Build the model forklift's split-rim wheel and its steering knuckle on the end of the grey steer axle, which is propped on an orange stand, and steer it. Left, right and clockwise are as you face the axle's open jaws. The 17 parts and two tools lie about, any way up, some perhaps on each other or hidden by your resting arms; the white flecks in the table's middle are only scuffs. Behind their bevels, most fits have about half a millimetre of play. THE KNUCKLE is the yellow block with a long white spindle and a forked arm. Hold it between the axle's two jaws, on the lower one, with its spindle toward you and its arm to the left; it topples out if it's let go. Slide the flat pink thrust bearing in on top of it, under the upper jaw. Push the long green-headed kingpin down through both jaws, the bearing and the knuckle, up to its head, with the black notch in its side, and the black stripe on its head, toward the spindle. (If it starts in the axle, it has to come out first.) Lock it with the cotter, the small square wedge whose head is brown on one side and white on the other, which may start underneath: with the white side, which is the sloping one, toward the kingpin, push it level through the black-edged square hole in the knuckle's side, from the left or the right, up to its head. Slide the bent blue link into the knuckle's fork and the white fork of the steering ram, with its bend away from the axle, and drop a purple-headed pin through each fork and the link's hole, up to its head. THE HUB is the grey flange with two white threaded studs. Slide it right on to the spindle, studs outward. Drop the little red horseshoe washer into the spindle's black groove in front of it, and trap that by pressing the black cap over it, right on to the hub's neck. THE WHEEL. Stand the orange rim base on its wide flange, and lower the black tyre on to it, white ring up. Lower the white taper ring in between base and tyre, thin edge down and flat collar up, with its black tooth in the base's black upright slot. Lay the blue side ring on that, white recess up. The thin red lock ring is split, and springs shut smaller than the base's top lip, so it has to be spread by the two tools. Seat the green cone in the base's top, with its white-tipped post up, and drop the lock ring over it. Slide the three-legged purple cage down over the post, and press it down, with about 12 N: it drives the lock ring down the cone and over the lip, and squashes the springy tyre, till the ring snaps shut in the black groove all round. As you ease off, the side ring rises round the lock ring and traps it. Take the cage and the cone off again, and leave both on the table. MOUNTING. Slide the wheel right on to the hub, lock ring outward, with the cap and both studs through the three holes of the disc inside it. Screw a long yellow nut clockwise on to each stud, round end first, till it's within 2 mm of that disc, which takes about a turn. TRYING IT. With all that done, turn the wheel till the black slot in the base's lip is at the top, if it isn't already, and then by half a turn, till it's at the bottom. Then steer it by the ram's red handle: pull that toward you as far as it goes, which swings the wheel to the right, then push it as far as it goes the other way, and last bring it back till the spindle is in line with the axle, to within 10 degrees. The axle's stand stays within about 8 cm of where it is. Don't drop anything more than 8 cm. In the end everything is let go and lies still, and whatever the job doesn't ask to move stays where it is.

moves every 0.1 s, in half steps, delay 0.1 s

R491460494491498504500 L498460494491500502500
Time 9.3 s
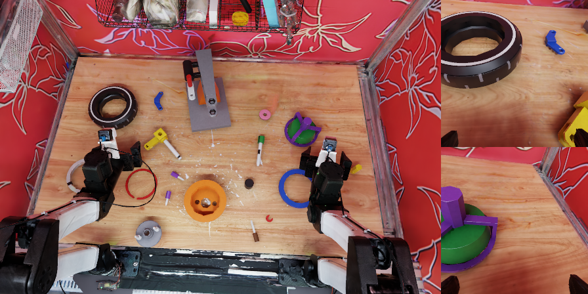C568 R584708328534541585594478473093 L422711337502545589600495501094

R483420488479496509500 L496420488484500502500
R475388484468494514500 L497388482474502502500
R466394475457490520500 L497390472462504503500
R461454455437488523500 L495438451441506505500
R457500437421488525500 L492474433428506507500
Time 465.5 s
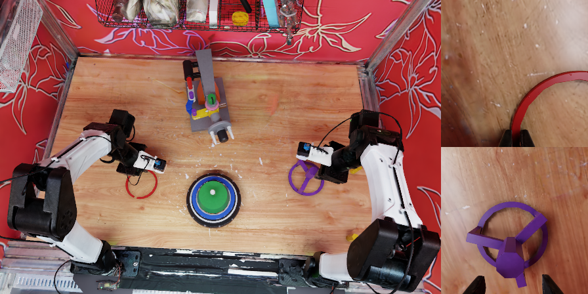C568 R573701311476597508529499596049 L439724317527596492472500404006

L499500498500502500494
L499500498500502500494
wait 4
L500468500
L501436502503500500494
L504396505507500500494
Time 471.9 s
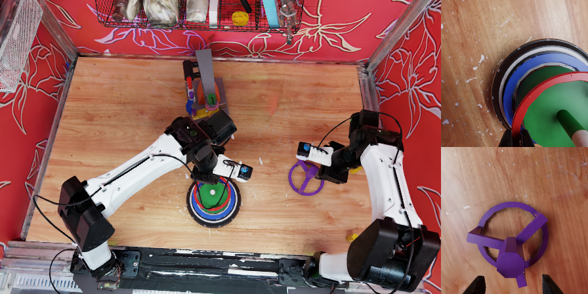C568 R573701311476597508529499596049 L499694302527596490469499405006

L503510498
L503516498
L502522499
L499526496
L496528495
L496528495
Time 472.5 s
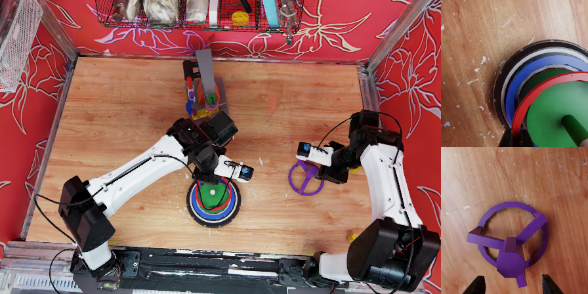C568 R573701311476597508529499596049 L500696302527596492468501405006

L499528496
L498522494
L498516494
L496512495
L495512494
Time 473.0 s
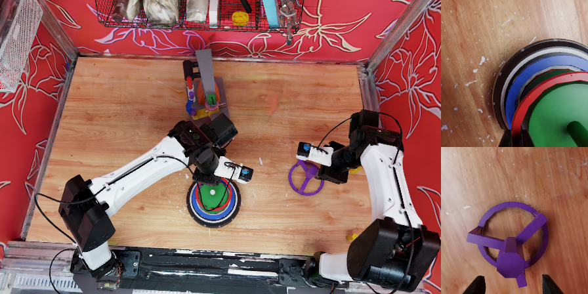C568 R573701311476597508529499596049 L500698302527596492468501405006

L495512494
L495510494
L499504496
hold
hold
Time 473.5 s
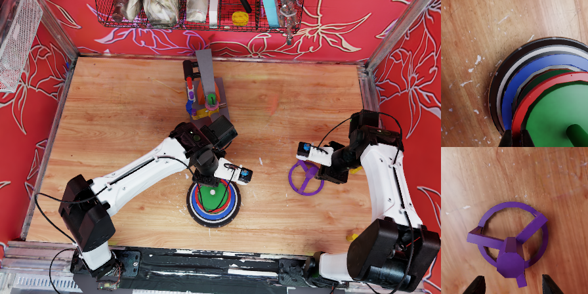C568 R573701311476597508529499596049 L500699302526596491469500405006

L500500500502500499514
L498500501502500499509
L498498501500500500506
L496498498
hold
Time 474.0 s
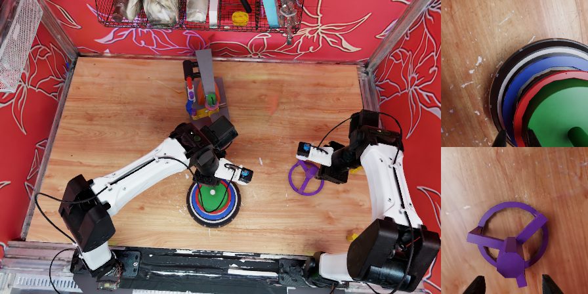C568 R573701311476597508529499596049 L500700302527596491469500405015

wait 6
L500478500
R502500499 L500462500
L501450502
L504458502
L500466500
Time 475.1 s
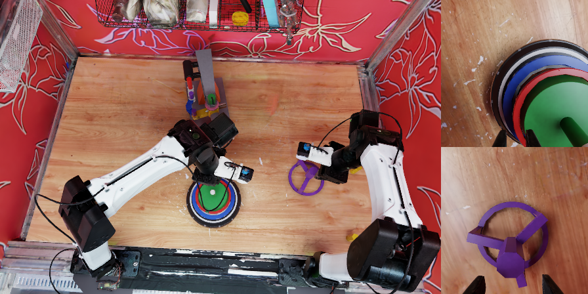C568 R573701311476597508529499596049 L500695302527596491469500405014

L498474497
L500470500
L502470503
L502474503
L501478502
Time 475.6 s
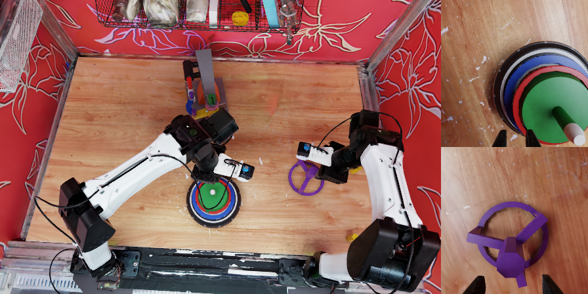C568 R573701311476597508529499596049 L500691302527596491469500405014

L503480500
L504484502
L504490502
L502498503
L504502505
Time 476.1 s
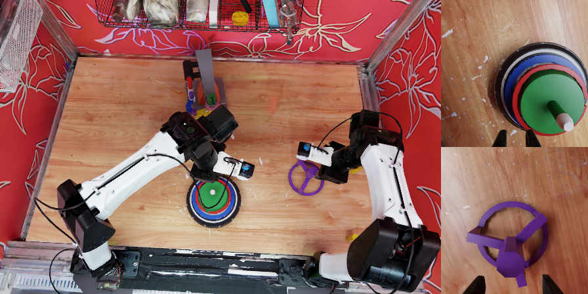C568 R573701311476597508529499596049 L499687301527596492469500405014

L504502505
L506502505
L506502505
L505502504
hold
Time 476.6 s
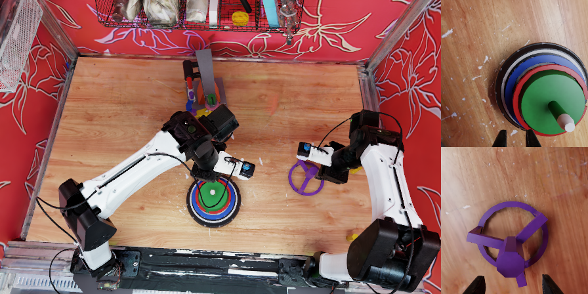C568 R573701311476597508529499596049 L500687302527596491469500405014

hold
hold
R494514499
R490526500
R490532503
R492528513
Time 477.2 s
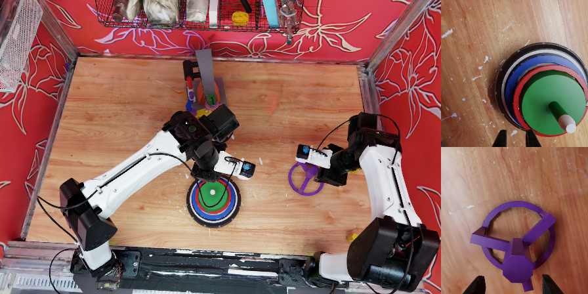C568 R572704309476597506529502596049 L500687302527596491469500405014

R492522519506500498500
R492520519506500498500
R495520516
R494522515
R494522515
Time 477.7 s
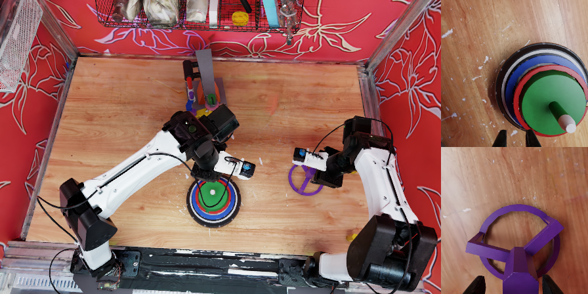C568 R571708309476597507528500596049 L500687302527596491469500405014

R494522515
R495518514
R497514512
R497510512
R498510511
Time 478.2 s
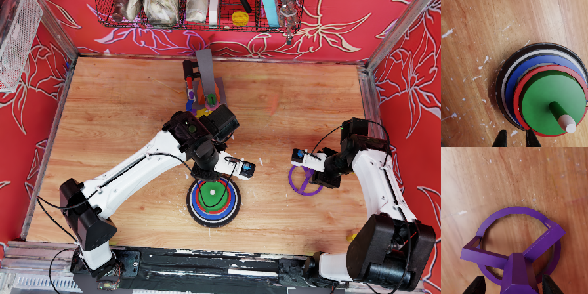C568 R571709309476597508528499596049 L500687302527596491469500405014

R497510510
R499508508
R499504506
hold
hold
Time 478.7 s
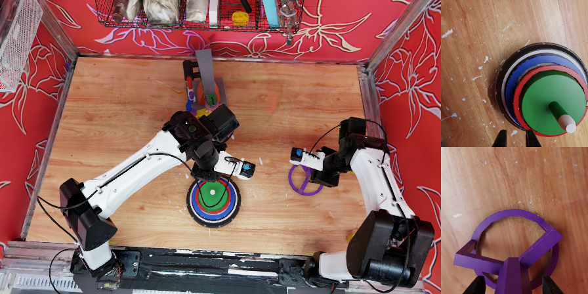C568 R570711311476597508528499596049 L500687302527596491469500405014

R500500500499500498460
R500500500499500498460
R502500499500500500470
R502500499500500500476
R502500499500500500476
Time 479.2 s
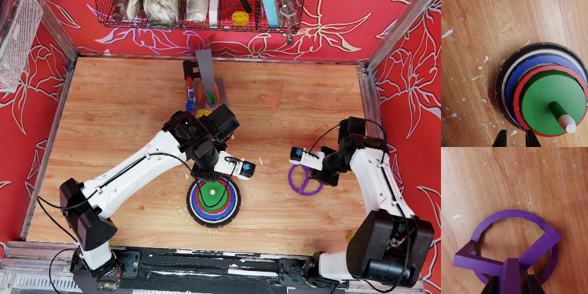C568 R570711311476597508529499596026 L500687302527596491469500405014

R502500499500500500476
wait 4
L490500497489488498500
L481500495476476498500
L478498487465468497500
L472498483458462497500
L475500477455460497500
L477502470452462496500
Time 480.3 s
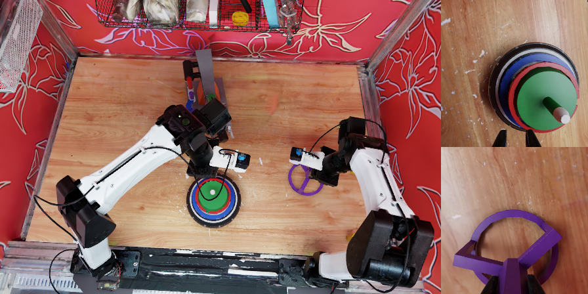C568 R570711311476597508529499596026 L497686302530594484482489402014

L476504465449460496500
L475502467449460496500
L476496468450460493500
L477490467451460492500
L477486467451460492500
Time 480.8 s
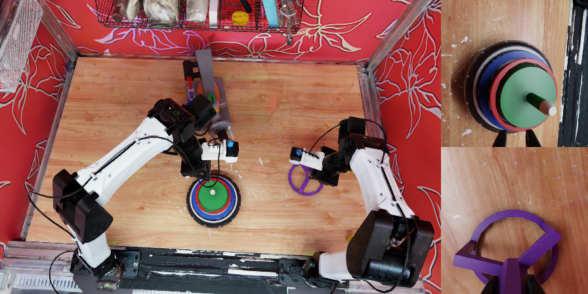C568 R570711311476597508529499596026 L492688300536588468505464407014

L477480467453460491500
R498470501 L479472466456460491500
R498440501502500499490 L479468466456460491500
R498438501 L487468470467470490500
R495420506508500497490 L487470472468472491500
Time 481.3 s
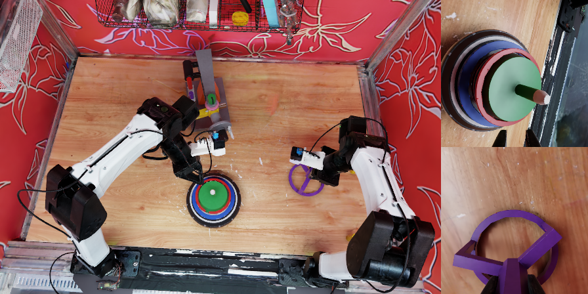C568 R570708311476597507529500596026 L488689298546577457525442422014

R488408504509500498490 L488472474468472491500
R485400504510500497490 L486474475468472491500
R476394505513502498490 L485474476468472491500
R468396501512504499490 L485472476470472490500
R464398499510504500490 L486472478471472492500
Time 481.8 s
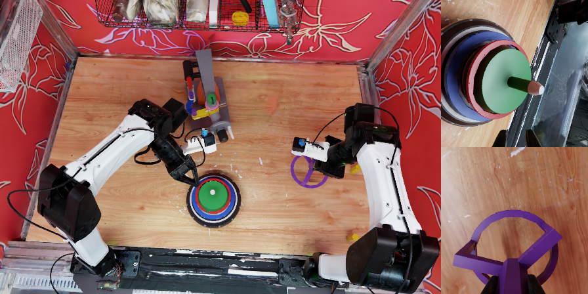C568 R568694313477597512527495596026 L485688296554569452535430438014

R457400500510506500490 L486472478471472492500
R452402499512506499490 L487472480470470490500
R446406496512506499490 L487474480470470490500
R442408494511508502490 L488476481470470490500
R440412493512508503490 L489474483472472489500
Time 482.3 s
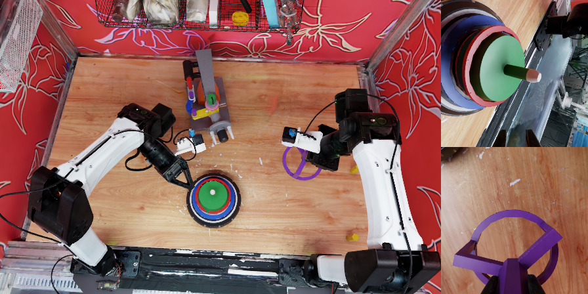C568 R558679314478596516526490596026 L482687294562560451544420458014

R437416493512510503490 L491476484472472489500
R431424492512510506490 L489474486473470491500
R428428492512510506490 L489476486473470491500
R428434492510510507490 L489474486473470491500
R424440490509510508490 L489476486472470489500
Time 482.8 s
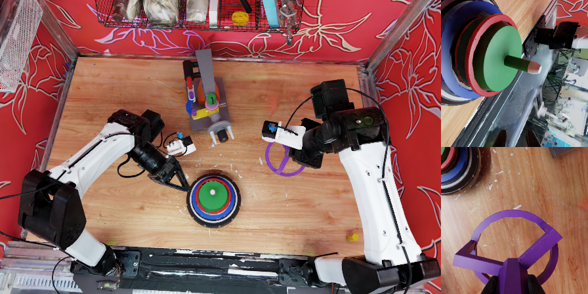C568 R544667313476595520526486596026 L479687292571552452548415479014

R420450490507512510490 L488476487472470489500
R418460492504512509490 L488476487472470489500
R418472492503512510490 L489476488473470491500
R417478493503512510490 L489476488473470491500
R417480493503512510490 L489478488473472491500
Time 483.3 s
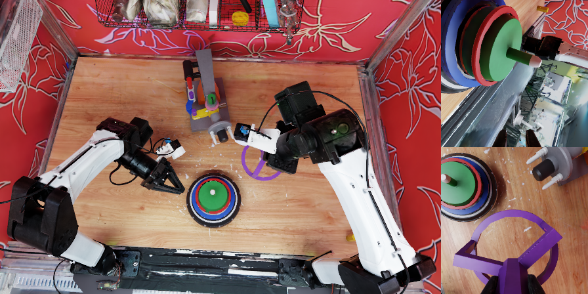C568 R527661308473594520526487596026 L475686291579543457548413501014

R412486494503512510490 L489478488470470490500
R412494494503512510490 L489480488470470490500
R414500493503512510490 L489480488470470490500
R418512492502510509490 L488478491472470489500
R422526489499510506490 L488480491472470489500
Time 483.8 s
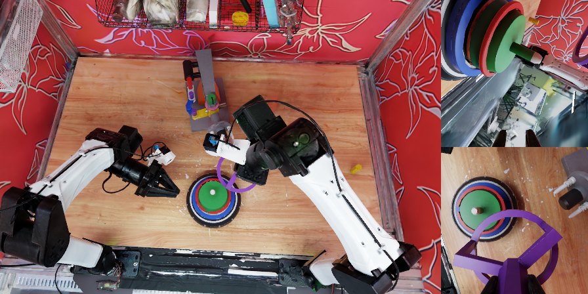C568 R511663301472595516527492596026 L472686289586536465545414524014

R429536489497510502490 L488480491472472489500
R434544490497510502490 L492482493478480491500
R444542492497510502490 L496482495487486492500
R454538495500510503490 L499484496491492492500
R458524501502508503490 L500486493494494492500
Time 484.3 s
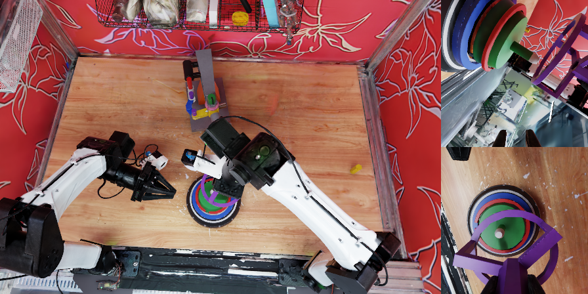C568 R501673295475596509528498596026 L471685289590531471541417539014

R465520504504506505490 L500486493497494492500
R470516507504506505490 L500486493497494492500
R476516505502506503490 L499488496498496494500
R476512505504504505490 L500490500
R478510507505504504490
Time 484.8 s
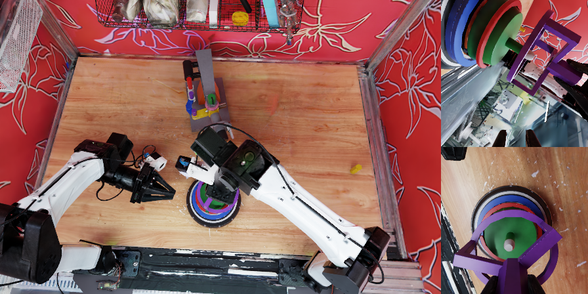C568 R498679292478597507530500596026 L470684288592528473538417541014

R478510507505504504490
R478508507505504504490
R479510506502502503490
R480506507
R482502509504502505490
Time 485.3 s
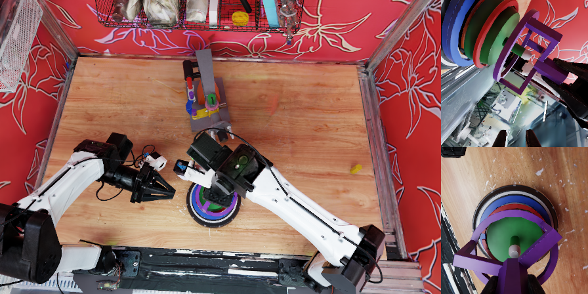C568 R497682291479598506530501595026 L470683288592527473537417541014

R483496511505502506490
R484494509505502506490
R484494509505502506490
R484494509505502506490
R486494508506502505490
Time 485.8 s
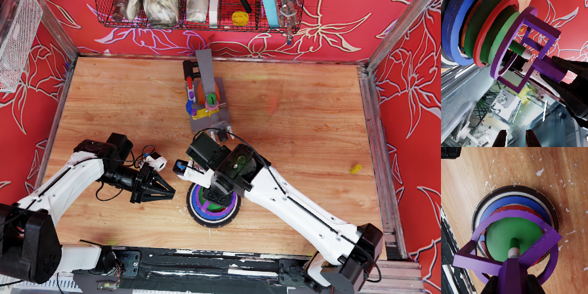C568 R496683291479598506530501595026 L470683288592527473537417541014

R489496506
R494496505
hold
hold
hold
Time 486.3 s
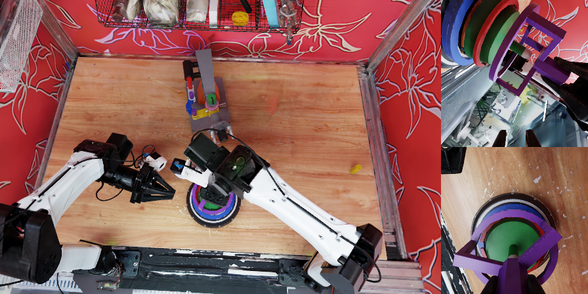C568 R494682292477597508531499595026 L470683288592527473537417541014

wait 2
R500502500
R498506501
R498510501
R497514500
R499512498
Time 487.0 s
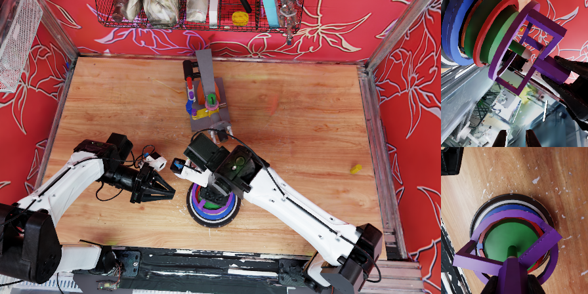C568 R494683292477597509531499595026 L470683288592527473537417541014

R498508501
R499504498
hold
hold
hold
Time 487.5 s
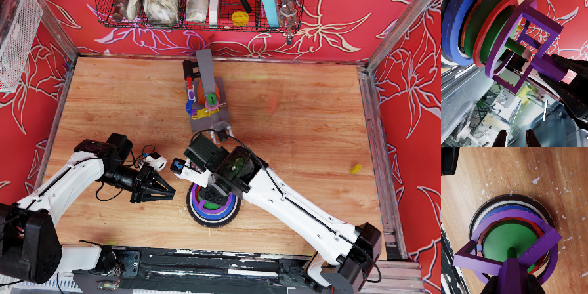C568 R494684293477597509531498595026 L470683288592527473537417541014

R499508498
R500514500
R500516500
R500516500
R497512502
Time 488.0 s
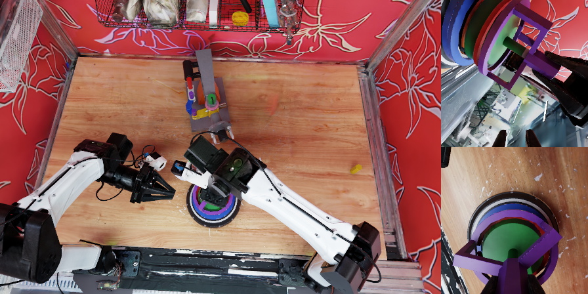C568 R494686292478597508531499595026 L470683288592527473537417541014

R497510502
R497504502
R497504502
R497502502
R497502502
